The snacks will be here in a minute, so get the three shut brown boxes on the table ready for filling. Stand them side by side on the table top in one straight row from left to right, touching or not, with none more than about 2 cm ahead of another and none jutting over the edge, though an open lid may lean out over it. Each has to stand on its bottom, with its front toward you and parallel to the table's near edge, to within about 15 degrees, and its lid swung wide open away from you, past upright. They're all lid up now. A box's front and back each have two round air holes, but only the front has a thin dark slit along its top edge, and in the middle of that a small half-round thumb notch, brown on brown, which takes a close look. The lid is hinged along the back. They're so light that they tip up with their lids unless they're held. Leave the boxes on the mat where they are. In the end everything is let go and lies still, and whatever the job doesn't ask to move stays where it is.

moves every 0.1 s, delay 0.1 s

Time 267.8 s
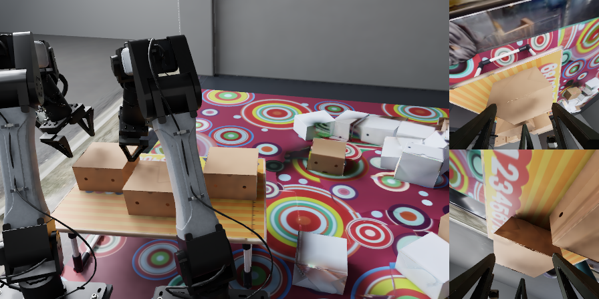C530 R440625462477596516521521405087 L408624465531595510539478589087

R504510496504500500500 L503510499504500498500
R503506496504500501500 L502512498503500497500
R504504496504500500500 L502511498502500497500
R506505495503500500500 L501508499502500497500
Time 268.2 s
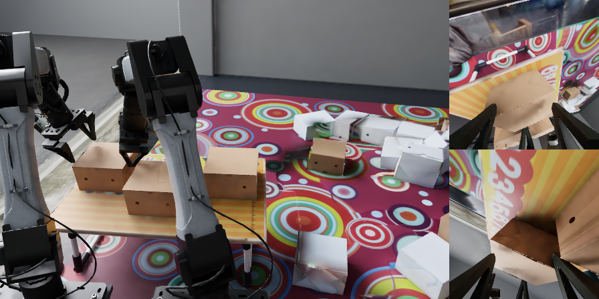C530 R439629463475595520521525406087 L408628465531594514539474588087

R504506495501503499500 L503504499502497498500
R503506495500507498500 L505502499501493498500
R501507495499510497500 L507501498500490499500
R498507496499512498500 L509501498499488499500
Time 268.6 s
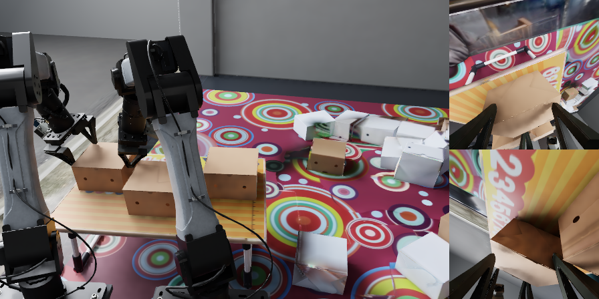C530 R438629463476594523518528406087 L409630465531594517536472589087

R498507495499509499500 L508501497498491498500
R497506495498505500500 L510501497498494497500
R496506494498502501500 L511501498498497496500
R495505494 L512501498498499496500
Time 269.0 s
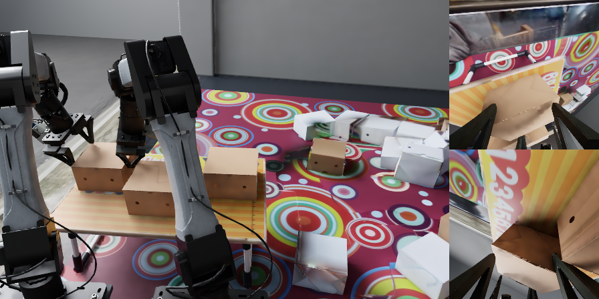C530 R439630463481595526511528405088 L407630465527594520529472592087

R495505494 L512501499499499496500
R494505494 L512501499499500496500
R495505494 L512501499499500496500
R495505494 L512501499499500496500
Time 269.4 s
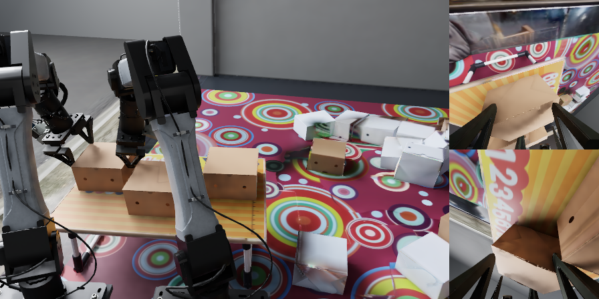C530 R440630463482595526510528405088 L407630465527594520528473592087

R495505494 L512501499499501496500
R495505494 L512501499499501496500
R495505494 L511500500500501496500
R495505494 L511500500500501496500
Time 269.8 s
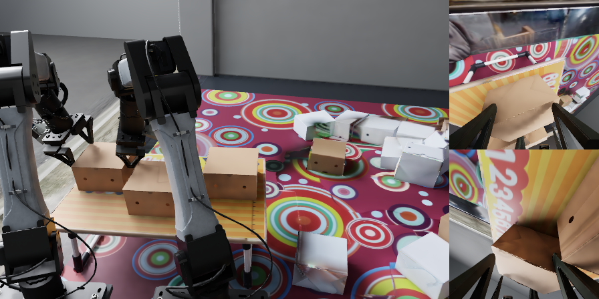C530 R440630463482595526510528405088 L407630465526594520527473592087

R495505494 L511501500500501496500
R495507494496499502500 L511502500498501496500
R495508494494499501500 L512503500496501497500
R495509495493499501500 L511505501494501497500
R494510496492499502500 L511506502493501498500
